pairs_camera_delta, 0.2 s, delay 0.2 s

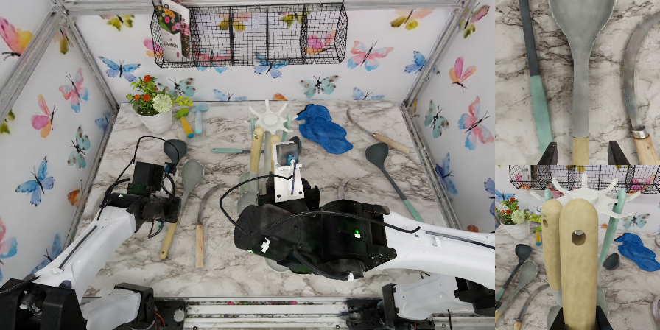R 56 22 550, -14 -56 82, 99 -13 8, 20. L -215 116 831, 10 13 99, 98 18 -13, 35. Camera 835, -2 -56 -83

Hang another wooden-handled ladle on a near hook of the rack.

R: position x=+0 y=-5 z=+4 rotation rx=+0.0 ry=+0.6 rz=+1.1 grip=-20 | L: grip=+1
